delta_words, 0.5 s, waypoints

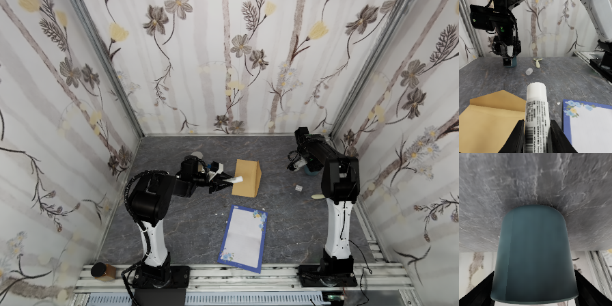R 433 828 621, 57 80 17, -20 -6 98, 71. L 2 767 476, 99 13 1, 2 0 -100, 24. Camera 900, 0 77 64, 100 0 0

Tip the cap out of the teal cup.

R right 2 down 15 near 8 tipnear 3 ccw 1 tipright 2 open 15 L right 0 close 24
